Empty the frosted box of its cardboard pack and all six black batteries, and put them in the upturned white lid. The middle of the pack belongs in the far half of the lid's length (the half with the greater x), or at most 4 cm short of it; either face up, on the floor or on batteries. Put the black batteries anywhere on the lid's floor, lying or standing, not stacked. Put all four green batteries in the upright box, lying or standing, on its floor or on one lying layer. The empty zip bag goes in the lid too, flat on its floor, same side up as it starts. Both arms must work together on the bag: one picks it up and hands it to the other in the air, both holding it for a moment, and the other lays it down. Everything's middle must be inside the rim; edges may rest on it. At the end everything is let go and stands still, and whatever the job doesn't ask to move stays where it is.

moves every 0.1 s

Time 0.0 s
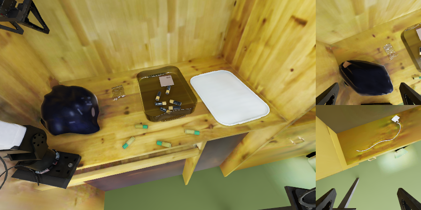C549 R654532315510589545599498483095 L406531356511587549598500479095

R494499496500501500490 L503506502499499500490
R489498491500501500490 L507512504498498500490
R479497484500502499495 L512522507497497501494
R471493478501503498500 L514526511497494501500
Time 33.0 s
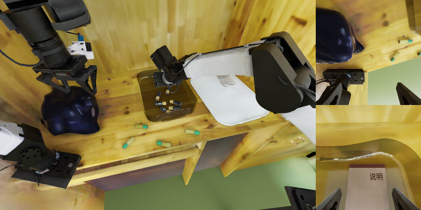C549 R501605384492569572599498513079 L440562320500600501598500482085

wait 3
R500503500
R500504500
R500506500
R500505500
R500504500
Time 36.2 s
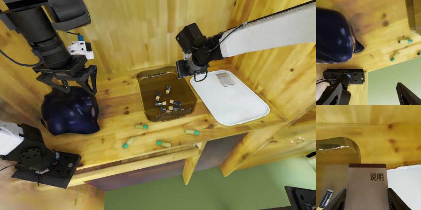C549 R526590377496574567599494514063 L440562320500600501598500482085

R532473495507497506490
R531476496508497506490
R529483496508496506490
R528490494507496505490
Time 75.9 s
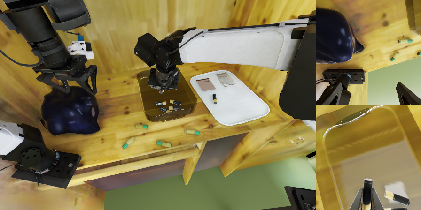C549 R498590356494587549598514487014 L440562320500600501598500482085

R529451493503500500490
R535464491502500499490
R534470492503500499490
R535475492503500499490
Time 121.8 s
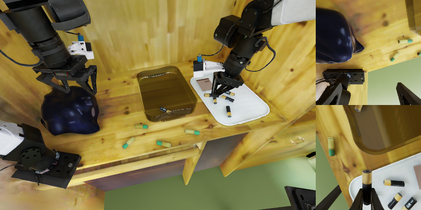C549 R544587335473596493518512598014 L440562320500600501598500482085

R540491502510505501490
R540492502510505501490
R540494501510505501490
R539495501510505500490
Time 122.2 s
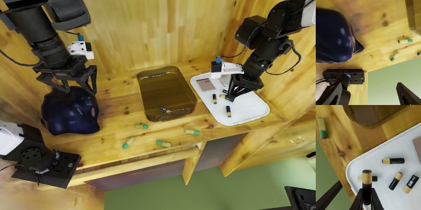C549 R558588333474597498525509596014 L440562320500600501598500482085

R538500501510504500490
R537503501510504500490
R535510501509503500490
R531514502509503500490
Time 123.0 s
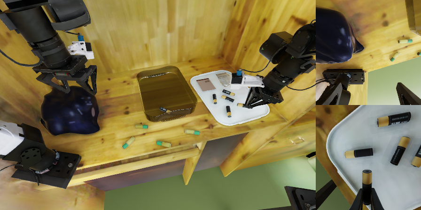C549 R574599330477597504533504594014 L440562320500600501598500482085

R507509506508501501490
R505506508508500501490
R503505508507500501490
R503504506506500501490
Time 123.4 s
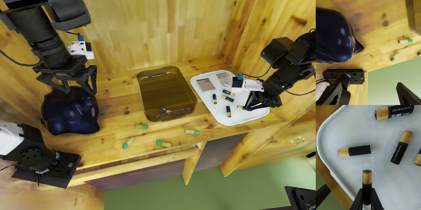C549 R576602331476597507534501594014 L440562320500600501598500482085

R503506505504500500490
R503507503503500500490
R503508502
R503508501
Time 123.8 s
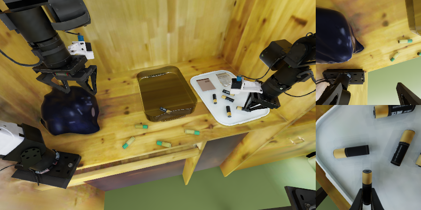C549 R576604331477597507534501594014 L440562320500600501598500482085

R503507501503499500490
R503504501503499500490
R503502502503500501490
R503501502
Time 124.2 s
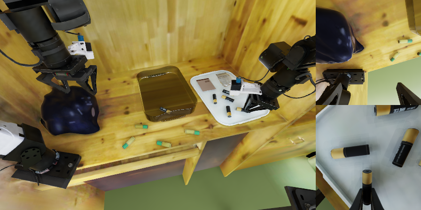C549 R576606331477597508534501594014 L440562320500600501598500482085

R503501501
R502501500502500500514
R501500500502499500514
R501499499501500500511
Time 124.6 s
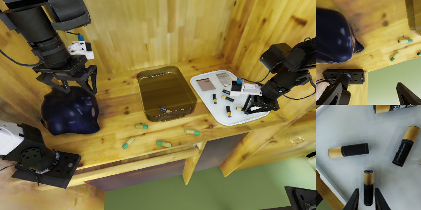C549 R576607331476597508534500594026 L440562320500600501598500482085

R501497501
R500496502
R500496502
R500496502
R500496502
R500497501
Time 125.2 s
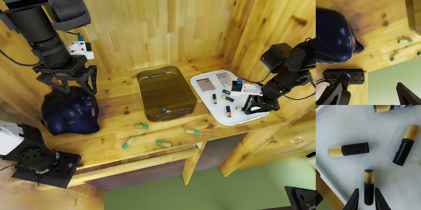C549 R576606331476597509534500594026 L440562320500600501598500482085

R500498501
hold
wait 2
R500493501
R499486501
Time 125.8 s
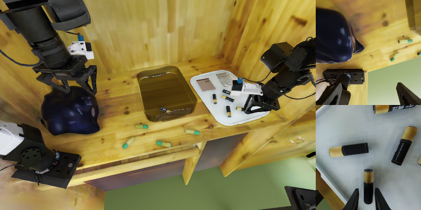C549 R576606331476597510534499594026 L440562320500600501598500482085

R496474502501500500500
R492464503
R484461502
R478463499
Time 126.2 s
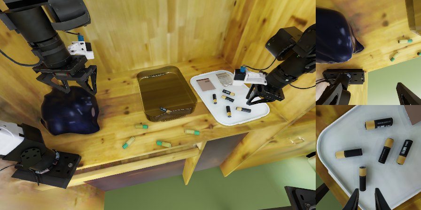C549 R574595334476596514533495594026 L440562320500600501598500482085

R469471495496501500500
R465477495495503500500
R463483496494505501500
R461487499494506501500
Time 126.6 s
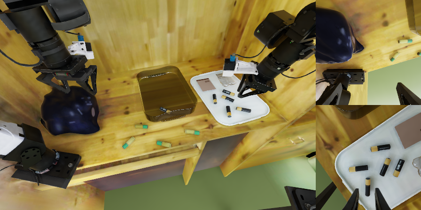C549 R564587335474596514532495595026 L440562320500600501598500482085

R460494501493507500500
R459500501492507500500
R459503501492507499500
R459503501492507500500
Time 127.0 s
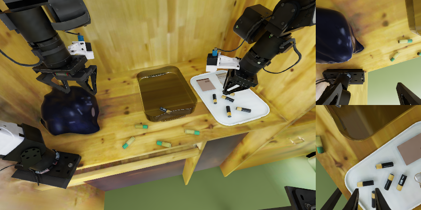C549 R549583336473596511536499593026 L440562320500600501598500482085

R458503502492508500500
R458504502492508500500
R458505502492508500500
R458506502492507500500
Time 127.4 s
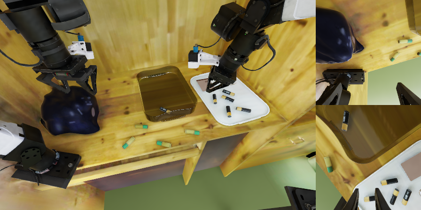C549 R536581338472596509540503592026 L440562320500600501598500482085

R458507502492507500500
R457508502492507500500
R457509500492507499500
R456510499492507499500
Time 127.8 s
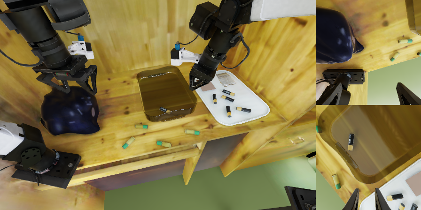C549 R522580340471595507544507590026 L440562320500600501598500482085

R457512499491506499500
R458514499491506499500
R460519498491506499500
R463523495491506499500
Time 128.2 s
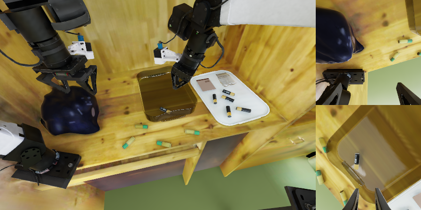C549 R509581343470595506547510588026 L440562320500600501598500482085

R473521492492504499500
R480525491493503499500
R485526492493503499500
R485526494494503499500
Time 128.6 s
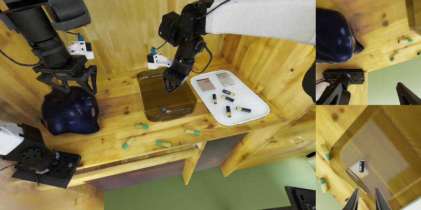C549 R503585342471596502550513585026 L440562320500600501598500482085

R485525496495502499500
R486524495496501499500
R488521495496501499500
R489520496496501499500
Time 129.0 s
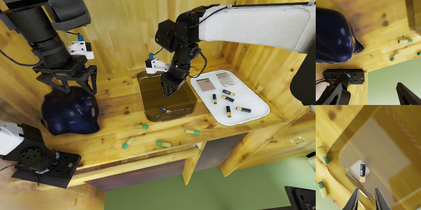C549 R501589341472596500552515584026 L440562320500600501598500482085

R489521497496501499500
R491520496496500499500
R492520494495500498500
R492520493495500498500
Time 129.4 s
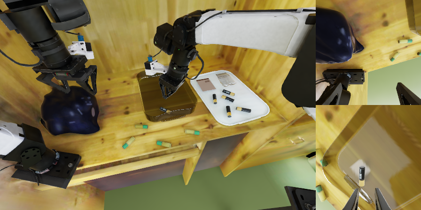C549 R500592342472596500552515584026 L440562320500600501598500482085

R492518493495500498500
R494517492495500498500
R495515492496500499500
R495513493496500499500
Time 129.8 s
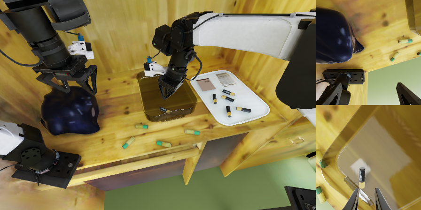C549 R499593342473596499553516584026 L440562320500600501598500482085

R495513493496500499500
R496513494497500499500
R497510495
R499504498
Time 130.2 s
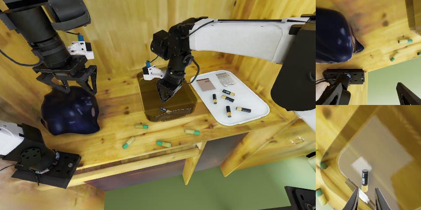C549 R498596340474596496553518583026 L440562320500600501598500482085

hold
hold
R501501501
R501502501
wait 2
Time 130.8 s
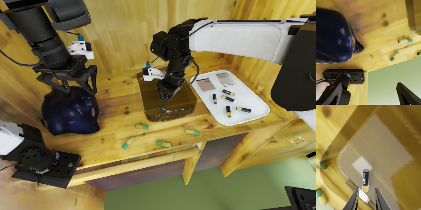C549 R498596340474596496553518583026 L440562320500600501598500482085

hold
R500498502
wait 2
R498502500500501500500
R497504499499502499500
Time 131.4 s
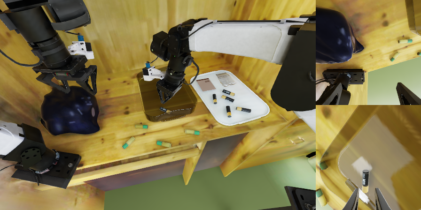C549 R498596340474596496553518583026 L440562320500600501598500482085

R497508499
R498511498498502498500
R498511496498501497500
R498511495498500497500
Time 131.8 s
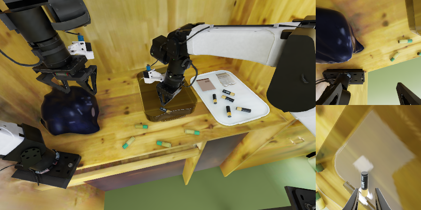C549 R498600339475597494555519582026 L440562320500600501598500482085

R497510495499500497500
R498508494499500497500
R499507495
R500508495499500497500
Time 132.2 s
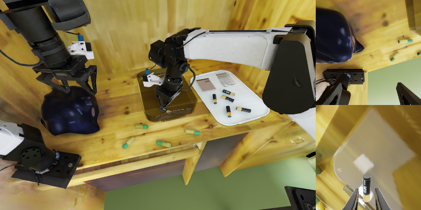C549 R497602338477597493555519581026 L440562320500600501598500482085

R501508497499500497500
R501509496499500497500
R501509496499500497500
R500507496
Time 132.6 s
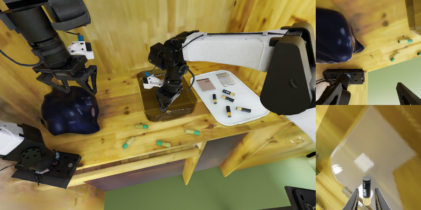C549 R497604338478597492555520581026 L440562320500600501598500482085

R500507497
R500508497
R500509497
R501508497
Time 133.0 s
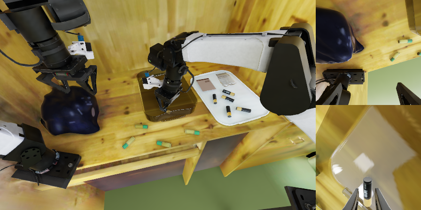C549 R497604337478597492555520581026 L440562320500600501598500482085

R501508497
R501507498
R501506498
R501506498
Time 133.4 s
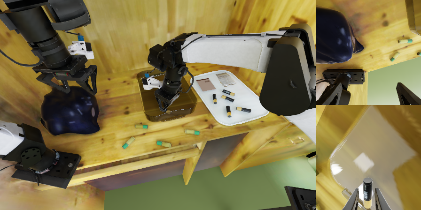C549 R497605337478597492555520581026 L440562320500600501598500482085

R501505498
R501503499
hold
hold
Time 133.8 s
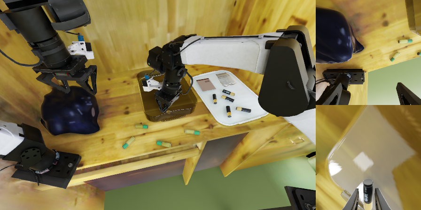C549 R497606337479597492555519581026 L440562320500600501598500482085

R501500500499500499480
R500499500499500500480
R500498501500500500491
R500498501500500500493
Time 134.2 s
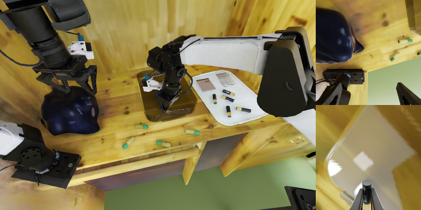C549 R497607337480598491555519581014 L440562320500600501598500482085

R500498501500500500493
R499498501500500500493
R500498501
hold
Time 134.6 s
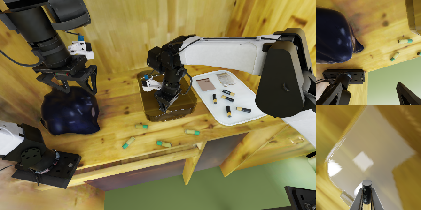C549 R497607337480598491555519581014 L440562320500600501598500482085

hold
hold
hold
hold
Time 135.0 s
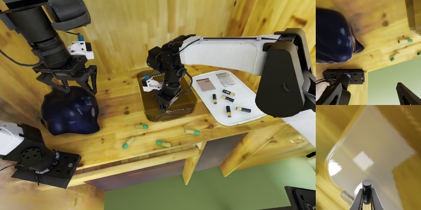C549 R497607337480598491555519581014 L440562320500600501598500482085

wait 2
R500495501
R501491502501500502490
R501485505502500503490
R501480506503500504490
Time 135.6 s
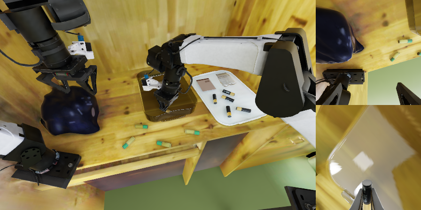C549 R497606337480598491555519581014 L440562320500600501598500482085

R501471507505499506490
R502462510506499508490
R505451510507499509490
R505443511509499511490
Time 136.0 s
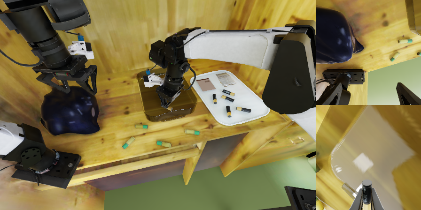C549 R498602338479597493556518581014 L440562320500600501598500482085

R513443509508500509490
R519448507507500506490
R527459506506501504490
R536470504505501501490
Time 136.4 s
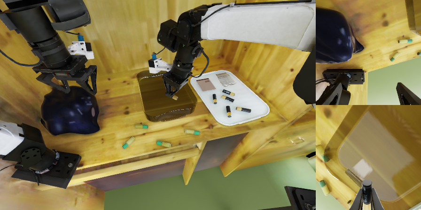C549 R505589340474597498557517581014 L440562320500600501598500482085

R542479502504502499490
R541481505506502500490
R540482507508502500490
R540482507509502500490
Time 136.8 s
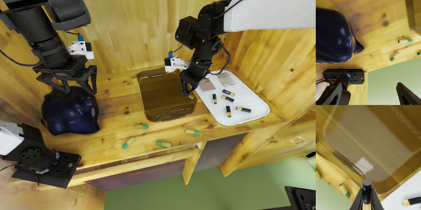C549 R520587340479598499561514578014 L440562320500600501598500482085

R539483508509502500490
R539485508509503499490
R540487508509503499490
R541489507508503498490
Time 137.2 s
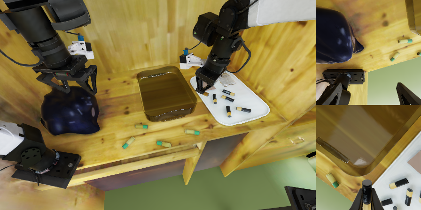C549 R534587340483598503565509575014 L440562320500600501598500482085

R541490506508503498490
R541490507508503497490
R542491506508503497490
R542492505508502497490
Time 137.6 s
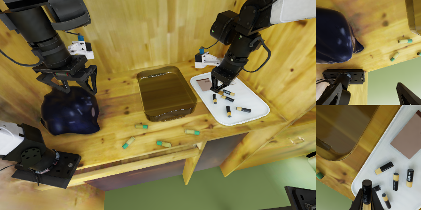C549 R545587341487599506569505572014 L440562320500600501598500482085

R543494504508502497490
R542495505508502496490
R541497505508502496490
R541499505507502496490
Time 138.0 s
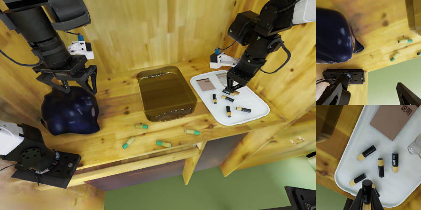C549 R561588342493599509573499568014 L440562320500600501598500482085

R541502505507501496490
R541504505507501496490
R537510505507501497490
R534513504506500497490
